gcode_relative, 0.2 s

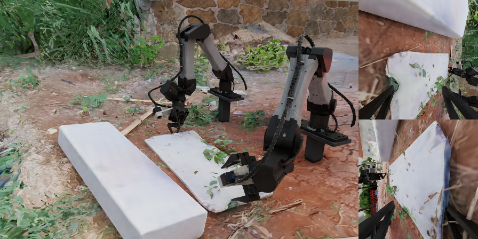R 353 -126 59, 38 71 -59, 1 -65 -76, 93. L 419 368 76, 36 -72 -60, -3 -65 76, 93. Camera 905 1028 550, -41 -85 -33, -90 44 0

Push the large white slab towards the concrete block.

T1 G91 G1 X-0.1 Y0.2 Z-0.2 A0.1 B-0.2 C0.1 S93.2
T2 G91 G1 X0.2 Y0.2 Z-0.6 A0.0 B0.1 C0.3 S93.2
